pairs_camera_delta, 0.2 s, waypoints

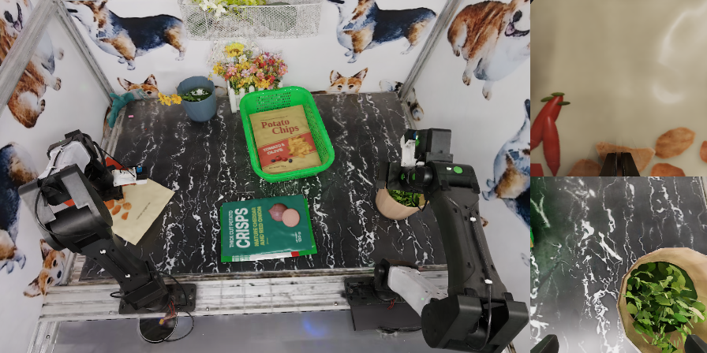R 349 4 784, 6 1 100, 99 11 -6, 92. L -445 60 899, 5 50 86, 37 80 -48, 6. Camera 868, 0 -51 -86

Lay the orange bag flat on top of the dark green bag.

R: grip=+1 | L: position x=+69 y=+1 z=-19 rotation rx=+1.0 ry=-2.2 rz=-5.8 grip=-4
